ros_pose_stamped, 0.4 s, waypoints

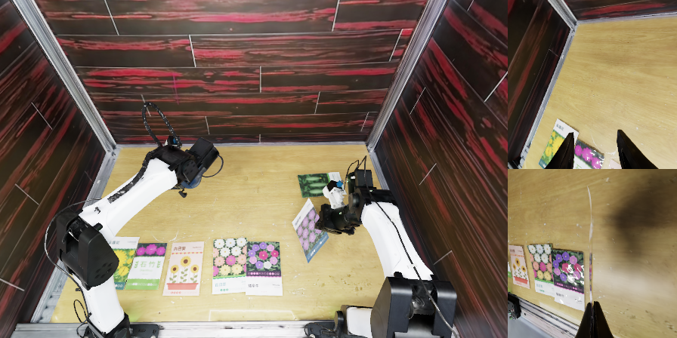R 263 -250 155, 23 45 -86, -1 -89 -46, 3. L 387 197 236, 51 56 -65, 37 -83 -43, 42. Camera -115 -64 883, 63 0 -77, -1 -100 -1
right_pose: {position: {x: 0.2631, y: -0.2499, z: 0.1548}, orientation: {x: -0.964, y: 0.033, z: -0.113, w: 0.237}}
right_gripper: {position: 0.0032}
left_pose: {position: {x: 0.3874, y: 0.1973, z: 0.2364}, orientation: {x: -0.903, y: -0.108, z: -0.313, w: 0.274}}
left_gripper: {position: 0.0421}

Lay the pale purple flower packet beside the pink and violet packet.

right_pose: {position: {x: 0.2471, y: -0.2477, z: 0.1608}, orientation: {x: -0.951, y: 0.049, z: -0.112, w: 0.284}}
right_gripper: {position: 0.0000}
left_pose: {position: {x: 0.3874, y: 0.1973, z: 0.2364}, orientation: {x: -0.902, y: -0.110, z: -0.310, w: 0.281}}
left_gripper: {position: 0.0431}
